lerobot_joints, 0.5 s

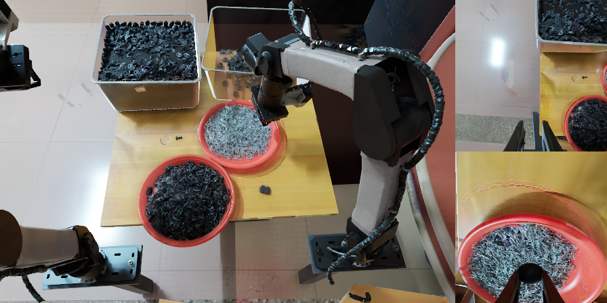R joints 28 112 85 -58 1 104, 343 -120 76, 9 3 -100, -97 -24 -10, 23. L joints 14 77 98 -83 7 10, 277 347 314, 48 -1 -88, 2 -100 2, 20. Camera -121 5 714, 50 -3 -87, -6 -100 0
{"right_j1.pos": 28.3, "right_j2.pos": 112.1, "right_j3.pos": 85.4, "right_j4.pos": -58.0, "right_j5.pos": 1.0, "right_j6.pos": 104.0, "right_grip.pos": 25, "left_j1.pos": 13.7, "left_j2.pos": 77.1, "left_j3.pos": 97.5, "left_j4.pos": -82.9, "left_j5.pos": 7.0, "left_j6.pos": 10.4, "left_grip.pos": 21}

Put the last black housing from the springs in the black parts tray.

{"right_j1.pos": 35.2, "right_j2.pos": 112.7, "right_j3.pos": 86.5, "right_j4.pos": -60.3, "right_j5.pos": 1.1, "right_j6.pos": 102.4, "right_grip.pos": 0, "left_j1.pos": 13.7, "left_j2.pos": 77.1, "left_j3.pos": 97.5, "left_j4.pos": -82.9, "left_j5.pos": 7.0, "left_j6.pos": 10.4, "left_grip.pos": 22}
